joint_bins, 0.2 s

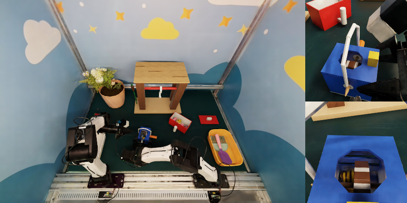R joints 79 132 90 -36 61 82, 241 99 58, 88 -11 -47, -15 -99 -6, 74. L joints 9 96 52 -55 68 101, 261 181 128, 5 -93 -38, -100 -5 0, 0. Camera -105 57 884, 64 -2 -77, 0 -100 2

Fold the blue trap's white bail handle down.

128 128 128 128 127 127 160 128 128 128 128 128 128 0
